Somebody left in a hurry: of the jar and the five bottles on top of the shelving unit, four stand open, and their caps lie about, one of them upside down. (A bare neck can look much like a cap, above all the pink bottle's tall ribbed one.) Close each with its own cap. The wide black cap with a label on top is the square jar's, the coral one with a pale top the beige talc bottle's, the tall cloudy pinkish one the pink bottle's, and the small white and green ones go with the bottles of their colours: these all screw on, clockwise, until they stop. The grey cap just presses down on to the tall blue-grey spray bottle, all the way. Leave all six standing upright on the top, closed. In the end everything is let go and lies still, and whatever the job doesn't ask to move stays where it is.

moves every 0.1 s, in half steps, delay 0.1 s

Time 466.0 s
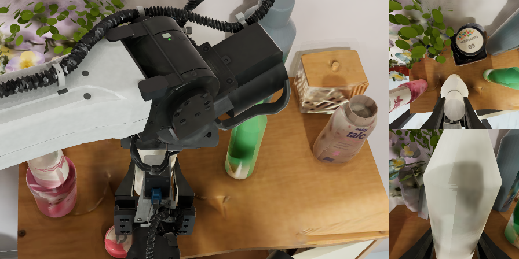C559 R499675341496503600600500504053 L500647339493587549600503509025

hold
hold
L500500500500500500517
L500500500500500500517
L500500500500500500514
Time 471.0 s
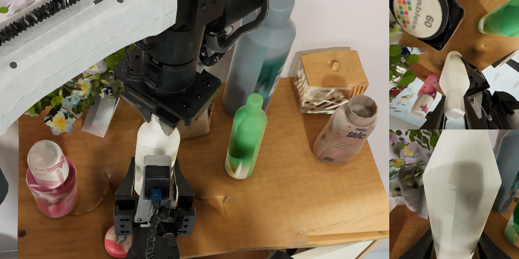C559 R499675341496503600600500504053 L500648338496600498580502440025

L502516501494586501490
L502516501494566501490
L503516499496548502490
L502516501496530502490
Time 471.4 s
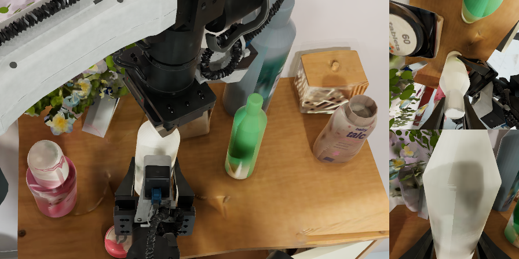C559 R499675341496503600600500504053 L500648338496600498552501415025

L502516501496520502490
L503516499499512502490
L503516499499510502490
L502516501498508503490
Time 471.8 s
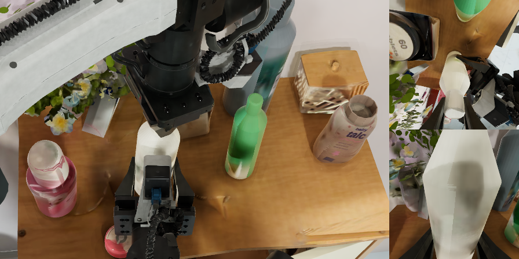C559 R499675341496503600600500504053 L500648338495600498546500411025

L502514501499506502490
L503514499
L503514499
L500514500
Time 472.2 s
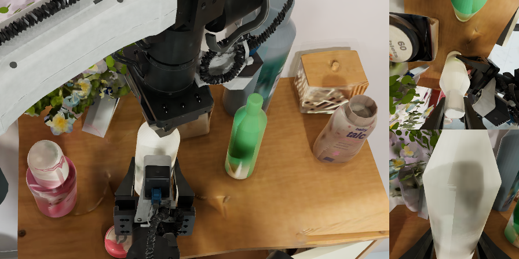C559 R499675341496503600600500504053 L500648338495600498543500410025

L500514500
L500514500
L500514500
L500514500
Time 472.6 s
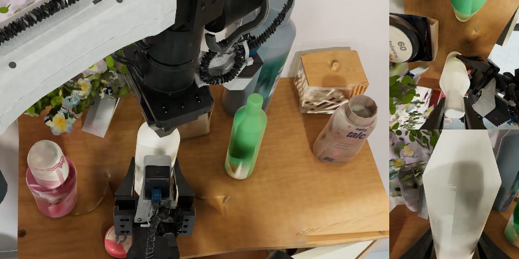C559 R499675341496503600600500504053 L500648338496600498543500410025

L502512501497528501490
L503512502496556499490
L502510501496584499490
L503510499494602501490
L501510498494620501490
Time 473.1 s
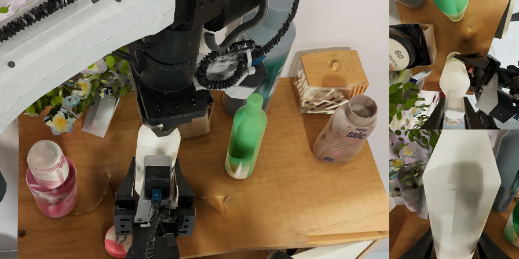C559 R499675341497503600600500503053 L500648338496600498525499403025

L499510502496632502490
L497510501496636502490
L496510499495644504490
R494500498 L496510499497646505490
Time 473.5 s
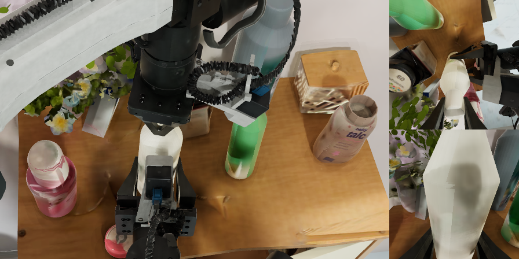C559 R500674341499503600600499501052 L500648339498600497478497403025

R494500498 L497508498497640505490
R494500498 L498508496497620505490
R493500500499494502490 L498508496497608505490
R493500500499494502490 L496508495497586505490
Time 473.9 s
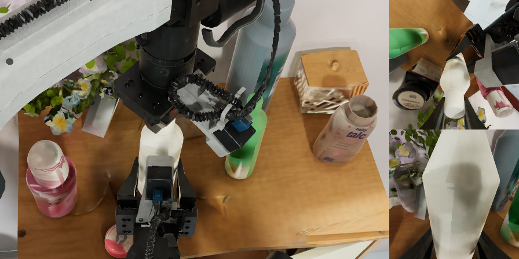C559 R501675341499503600600499501052 L500648340497600498434497425025

R493500500 L496508495498566506490
R493500500 L496506495498546506490
R493500500 L497508493498534506490
R493500500 L497506493498528506490
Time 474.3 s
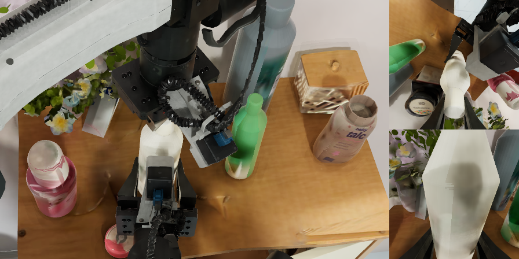C559 R500675341498503600600499502052 L500649340497600498418497442024

R493500500 L496506492498524506490
R493500500 L496506492498520506490
R494500501 L497506493498516506490
R494500501 L496506492498514506490
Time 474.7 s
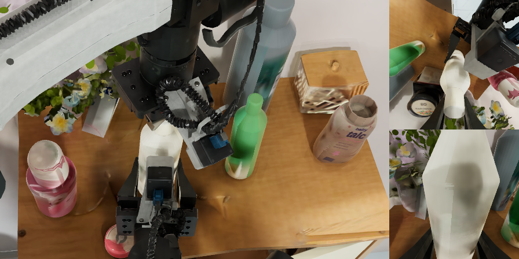C559 R500675341498503600600499502052 L500649340497600499416497446024

R494500501 L496506492498514506490
R494500501 L496506492498514506490
R494500501 L496506492498512506490
R496500499 L496506492497512505490
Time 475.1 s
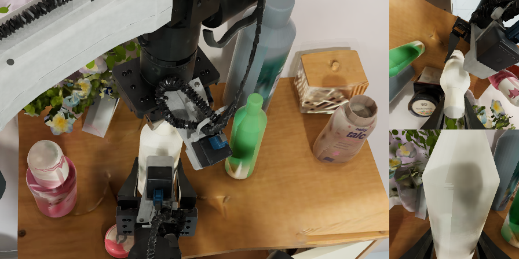C559 R500675341498503600600499502052 L500649340497600499415497447024

R496500499 L496506492497512505490
R496500499 L496506492497512505490
R496500499 L496506492497512505490
R496500499 L497506491497510505490
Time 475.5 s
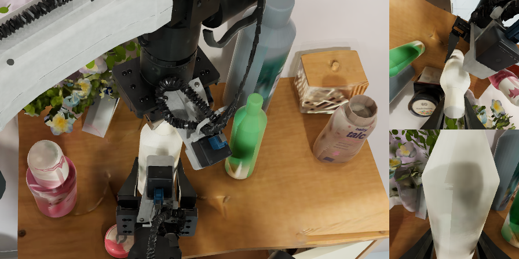C559 R500675341498503600600500502052 L500649340497600499415497447024

R496500499500498500528 L497506491497510505540
R496500499500498500528 L497506491497510505540
R507498500501504498521 L500502493496504502530
R526488501504518501500 L500484500501492496500
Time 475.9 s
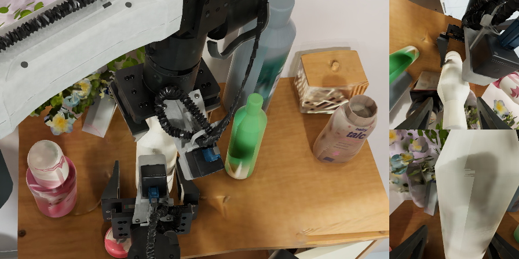C559 R496676341488506599599500512079 L499652339491600498411491456063

R532486502504522501500 L499474504506486492500
R534486503504522501500 L502474504506486492500
R532486502504522501500 L505476503506488492500
R529488503504520501500 L505476503506492492500
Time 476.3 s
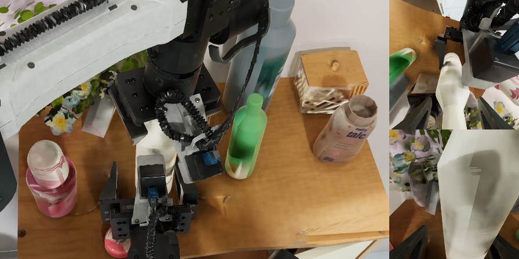C559 R496676341488506599599500512080 L499653338490599497411490456066

R526488501504518501500 L503478502504494493500
R521488502504514501500 L503482499503496492500
R518486481503512502500 L508470503508494488500
R515482462505510503500 L511460505514492483500
